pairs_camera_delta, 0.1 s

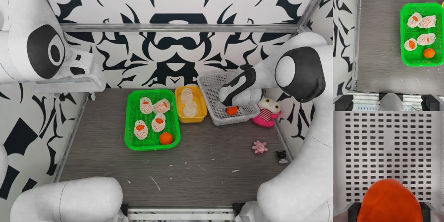R 362 -13 1013, 2 63 78, 98 -15 9, 59. L -276 -43 557, 0 62 79, 100 -4 3, 78. Camera 858, 1 -62 -79

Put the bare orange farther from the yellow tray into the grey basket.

R: position x=+1 y=+4 z=+9 rotation rx=+0.2 ry=-1.4 rz=+1.1 grip=-14 | L: position x=+0 y=+0 z=+0 grip=+1
